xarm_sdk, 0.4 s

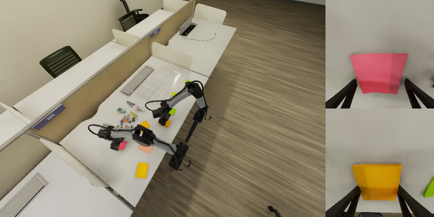R 242 40 18, 0 1 -100, 4 -100 -1, 74. L 447 399 14, -2 2 -100, 24 -97 -2, 92. Camera -5 473 1016, 28 -46 -84, -85 -52 0
right.set_servo_cartesian([241.6, 39.9, 17.7, -179.6, 0.2, 2.2])
right.set_gripper_position(675)
left.set_servo_cartesian([446.8, 398.9, 14.3, -178.6, 0.6, 13.8])
left.set_gripper_position(842)

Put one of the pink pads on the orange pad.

right.set_servo_cartesian([241.3, 39.9, 21.8, -179.5, 0.1, 1.7])
right.set_gripper_position(846)
left.set_servo_cartesian([447.4, 399.2, 16.7, -178.4, 0.3, 13.8])
left.set_gripper_position(563)
